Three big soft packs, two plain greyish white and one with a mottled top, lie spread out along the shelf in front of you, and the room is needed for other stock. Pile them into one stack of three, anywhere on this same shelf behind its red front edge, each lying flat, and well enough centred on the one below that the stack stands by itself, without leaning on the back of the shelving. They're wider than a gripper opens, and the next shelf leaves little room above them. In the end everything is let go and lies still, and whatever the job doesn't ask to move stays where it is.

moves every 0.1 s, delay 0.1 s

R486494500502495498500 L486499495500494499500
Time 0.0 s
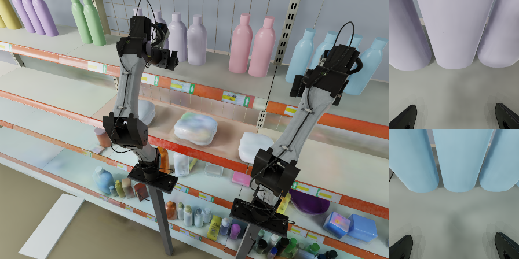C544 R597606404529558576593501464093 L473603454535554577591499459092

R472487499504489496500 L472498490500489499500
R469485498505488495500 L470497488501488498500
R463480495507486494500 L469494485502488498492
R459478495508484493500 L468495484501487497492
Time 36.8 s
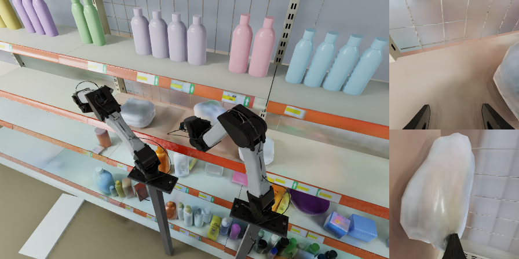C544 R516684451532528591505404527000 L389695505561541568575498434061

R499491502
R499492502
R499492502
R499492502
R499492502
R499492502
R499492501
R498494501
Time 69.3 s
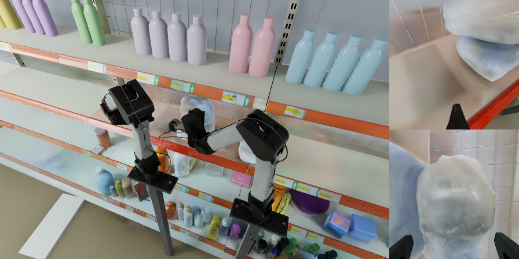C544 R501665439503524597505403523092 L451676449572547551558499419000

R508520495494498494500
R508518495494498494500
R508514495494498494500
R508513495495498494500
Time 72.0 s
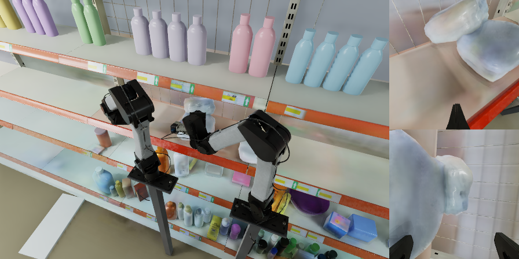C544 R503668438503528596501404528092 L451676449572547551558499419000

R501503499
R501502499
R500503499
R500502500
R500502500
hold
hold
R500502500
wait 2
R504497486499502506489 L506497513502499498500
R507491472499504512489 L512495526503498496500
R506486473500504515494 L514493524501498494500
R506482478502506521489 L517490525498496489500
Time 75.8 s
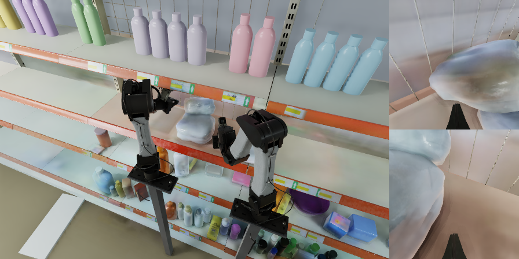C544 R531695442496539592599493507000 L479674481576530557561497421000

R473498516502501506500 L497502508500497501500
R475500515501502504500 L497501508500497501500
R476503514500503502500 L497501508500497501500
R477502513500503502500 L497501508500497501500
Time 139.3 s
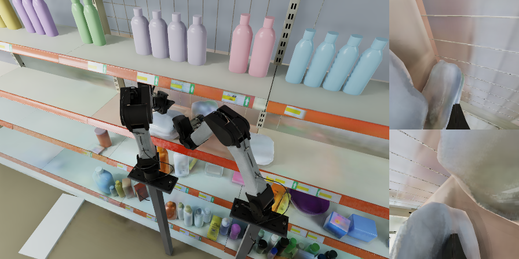C544 R485693460491535593554580475002 L472672479562543565526410535000

R502498481499507508506 L468498503505504499500
R510496476499508510514 L467497503506504499500
R517492472499510512515 L466496504507504500500
R522483473501511514508 L467495504507504500500
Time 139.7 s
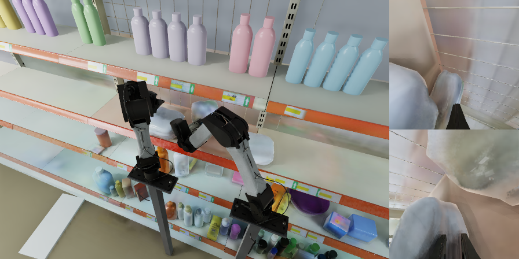C544 R485695456494537593548582470022 L458672481561541567522409535000

R527477477503513517523 L467496505507504500500
R532479479504513517522 L466496505507503500500
R533482481504513517510 L467497505507503500500
R537484480504514518523 L468503504507503501500
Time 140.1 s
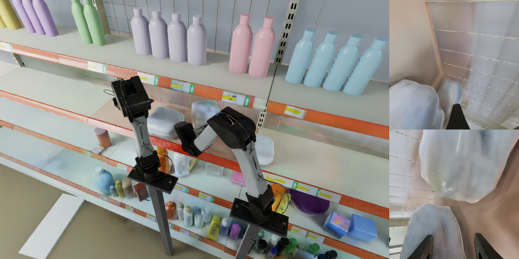C544 R492693449498537593534588466047 L444673483560540570520408535000

R541483480504515519523 L469509505506503501500
R536484484504513517510 L477510503505503501500
R538484485505514517523 L483518502505503502500
R538485485505513517523 L487521502505503502500
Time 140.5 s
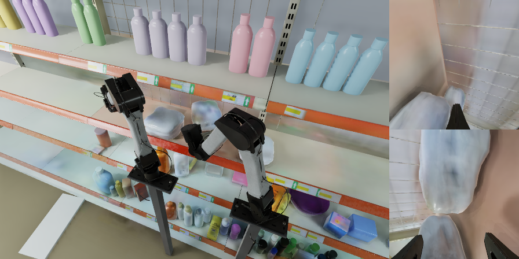C544 R501690443502535594517592465076 L433677485558539571519408534000

R538487484504513516511 L488524502504503502500
R528488490504510512500 L493515501503503502500
R517490494503507508500 L495510502504503502500
R511493496502505505500 L495508503505503502500
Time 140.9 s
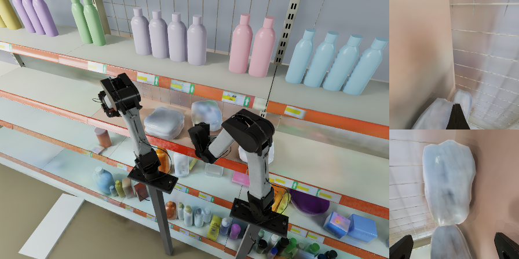C544 R509688440506534594503594466092 L429684485558540571519408535000

R510493496502504503500 L495511502504502501500
R510493496502504502500 L496511500503502501500
R510493496502504502500 L498508500503502501500
R510493496502504502500 L498507501503502501500
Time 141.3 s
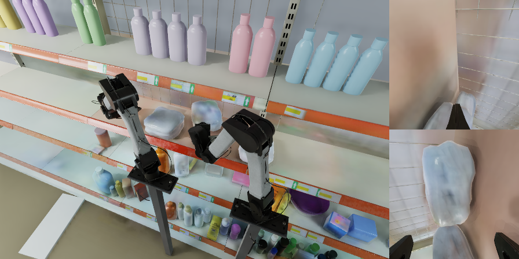C544 R509688440506533594501594467092 L427688486557540572520408535000

R510493496502504502500 L498506501503502501500
R510493496502504501500 L498507501503502501500
R510493496502504501500 L497507501504502501500
R508494497502503501500 L499504501504502501500
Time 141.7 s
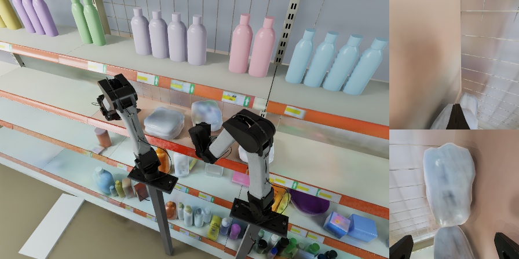C544 R510687439506533594500594467092 L425691486557540572520409535000

R507497497 L500502501503502501500
R507497497 L502499501503502501500
R506496497 L502499501503502501500
R506496497 L502499500503502500500
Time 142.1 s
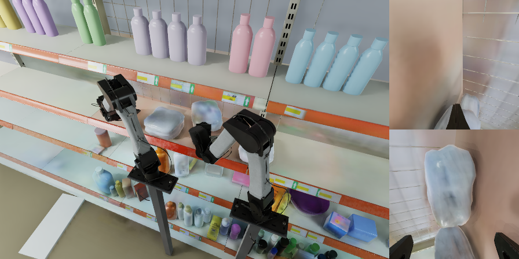C544 R511687439507533594500594467092 L425692486557540572521409535000

R506496498 L502499500503502500500
R506496498 L502499500503502500500
R506496498 L502499500503502500500
R506496498 L502499500503502500500
R506496497 L502500500502502500500
R505496498 L502500500
R503497499
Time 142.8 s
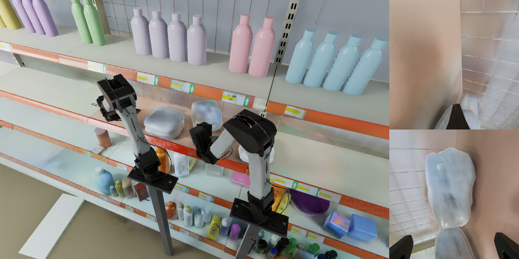C544 R511687439508532594499595468092 L425692486557539572521408533000

R502498499
R502498499
R501498499
R501498499
R501498499
R501498500
R501498499
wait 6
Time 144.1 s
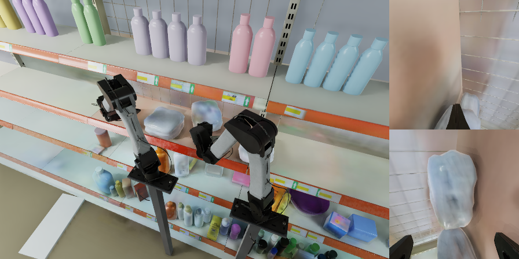C544 R512686439509532595498595468092 L425691486558539572522408532000

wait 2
R500506510499501500500 L502501497500502500500
R501512520499503500500 L504502494500503500500
R501517529498504500500 L504502492501504501500
R499521533498503500500 L503501491502504502500
R497520532498503500500 L502500491503504502500
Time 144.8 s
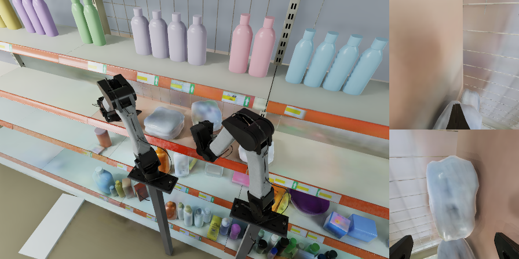C544 R514688444513532594497595469092 L427692484561539569521408534000

R496519531498503500500 L501500491503504502500
R495516529498503500500 L502500492503505502500
R496515527498504500500 L502500492504505502500
R496513525498504500500 L502501492504505503500
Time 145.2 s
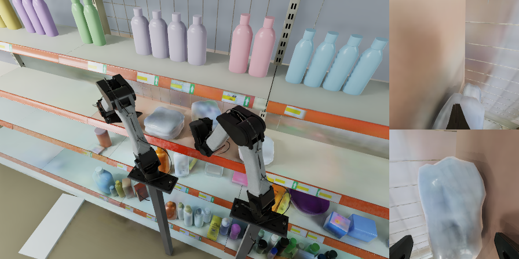C544 R514691453518532593494595469092 L428693481564539566522408533000

R497512524498505500500 L502501491504504502500
R496511522498505499500 L501501491504504503500
R495510521499505499500 L502500491503504502500
R492510519499505499500 L502501492503505502500
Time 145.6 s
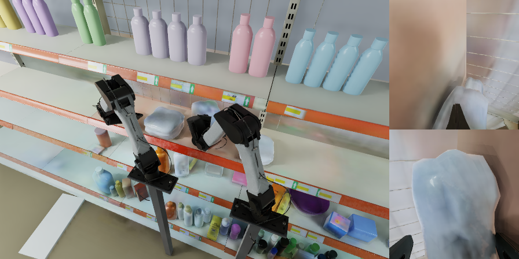C544 R513692459522533592492595468092 L430693478567539563523408531000

R491510518499505499500 L502501492503505502500
R493508514499504500500 L500500495504503503500
R493508514500504500500 L499500495504503503500
R494508515500503501500 L501500494503503502500
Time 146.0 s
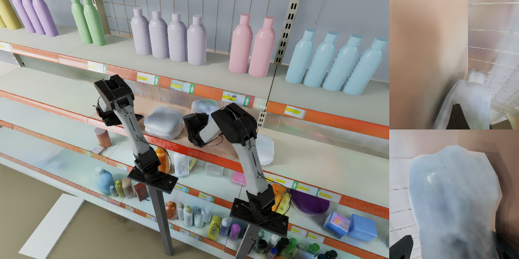C544 R512692463526534591492594467092 L431694475570539561525408529000

R493508516500503501500 L501501494503503501500
R495508516 L501501495503502501500
R496508518500503501500 L500501495502502501500
R498508519500503501500 L501500494502502501500
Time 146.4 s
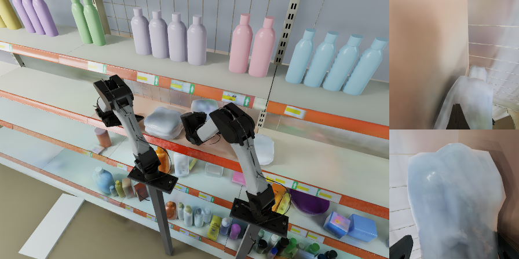C544 R509692464527534590492594467092 L431694474571538559527408528000

R500508518 L500500495
R503508514 L499500497
R504508511
R504508510
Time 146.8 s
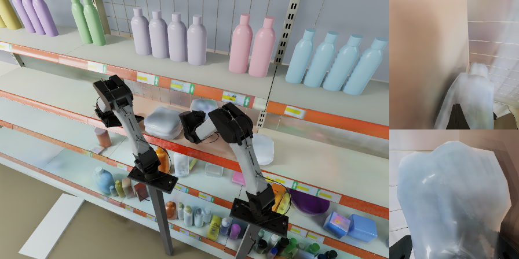C544 R508692466527534590491594468092 L432694472572538558528408526000

R503508510
R503508510
R503508509
R503508509
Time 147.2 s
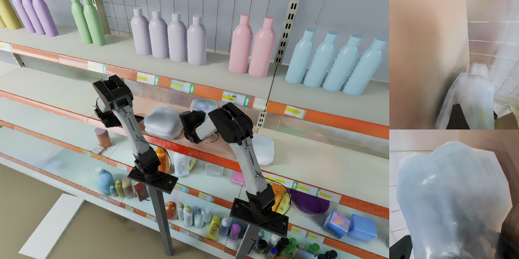C544 R508692467528534590490594468092 L431694472572538559528407525000

R503508509
R503508509
R503508509
R504508508
R505508505
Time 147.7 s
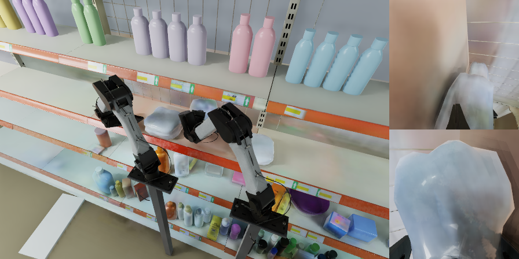C544 R508692468528533590490594468092 L431694472572538559528407525000

R505508504
R504508503
R504508502
R503508502
R503508502
R503508502
R503508502
R503508501
